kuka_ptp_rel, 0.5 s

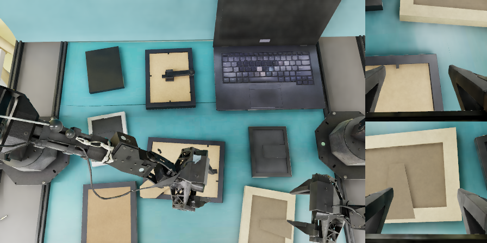R joints 60 -17 53 -45 46 105, -173 -240 113, 5 57 -82, 97 -24 -10, 65. L joints -12 15 28 46 -4 -51, -116 -37 95, -21 -74 -64, -98 17 11, 65. Camera -161 32 830, 29 0 -96, -2 -100 0

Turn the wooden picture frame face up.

R: PTP_REL {A1 13.26, A2 12.80, A3 0.45, A4 -10.85, A5 4.36, A6 22.01}
L: PTP_REL {A1 -4.05, A2 10.58, A3 -11.44, A4 -1.72, A5 5.65, A6 1.13}
